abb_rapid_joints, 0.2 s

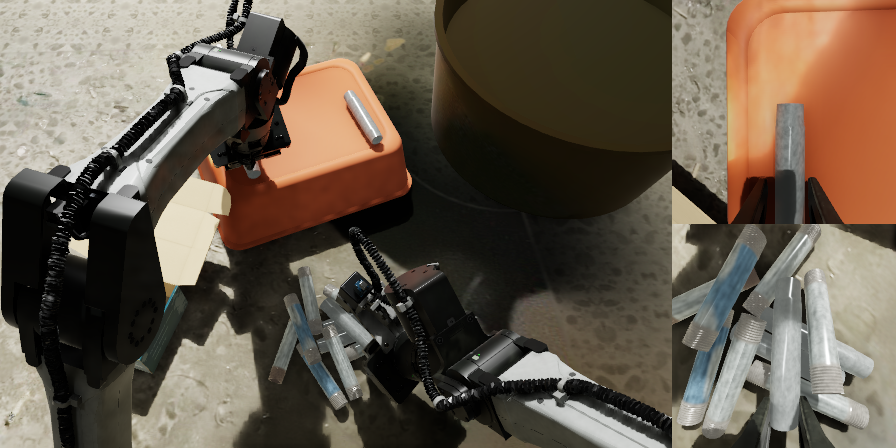R joints 34 72 26 -12 -7 -11, 220 -58 39, 36 39 -84, 73 -69 0, 20. L joints -18 122 106 -54 -17 -37, 482 121 122, 40 17 -90, 36 -93 -2, 29. Camera 0 4 720, 51 -2 -86, -1 -100 1
T_ROB_R: MoveAbsJ [33.6,72.5,25.8,-11.7,-7.2,-10.8], vmax, fine, tool0;
T_ROB_R: g_MoveTo 19.6;
T_ROB_L: MoveAbsJ [-18.4,122.0,106.2,-54.2,-16.8,-36.6], vmax, fine, tool0;
T_ROB_L: g_MoveTo 29.1;

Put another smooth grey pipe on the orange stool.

T_ROB_R: MoveAbsJ [32.3,65.6,32.6,-23.7,-7.1,-10.8], vmax, fine, tool0;
T_ROB_R: g_MoveTo 0.0;
T_ROB_L: MoveAbsJ [-17.8,116.3,105.4,-59.0,-14.3,-35.7], vmax, fine, tool0;
T_ROB_L: g_MoveTo 38.5;
